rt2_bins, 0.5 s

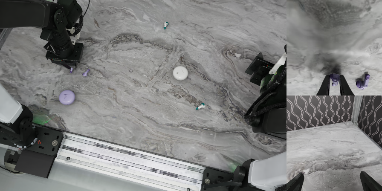R 368 -349 95, 93 -18 -31, -21 -97 -8, 90. L 255 264 18, -2 1 -100, 12 -99 -1, 15. Camera -97 -71 723, 39 10 -91, 24 -97 -1

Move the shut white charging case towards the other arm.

0 128 128 128 128 128 128 0 129 128 127 128 128 129 154
